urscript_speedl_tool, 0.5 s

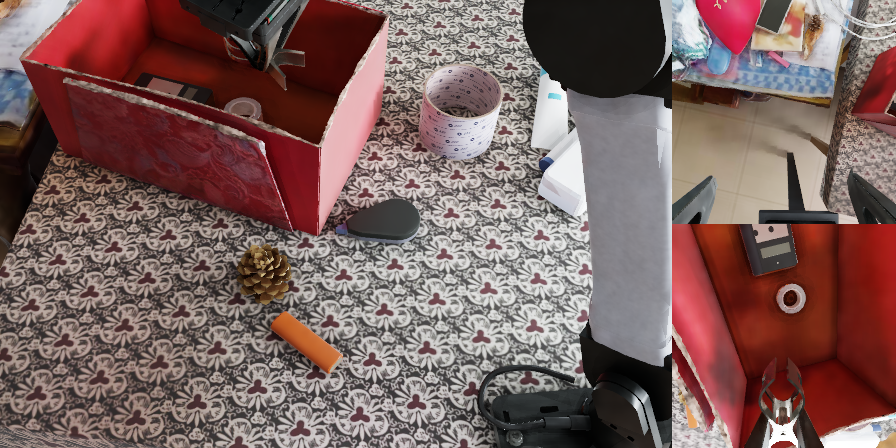R -61 400 460, 1 99 16, 53 -14 83, 17. L -464 254 401, -6 88 47, 100 1 10, 92. Camera 555, 0 82 58, 100 0 0

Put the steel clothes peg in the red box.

speedl(in_tool([-0.005, 0.033, 0.219, -0.05, -0.06, -0.17]), a=5) # right
rq_move(255) # right
speedl(in_tool([0.000, 0.000, 0.000, 0.00, 0.00, 0.00]), a=5) # left
rq_move(0) # left
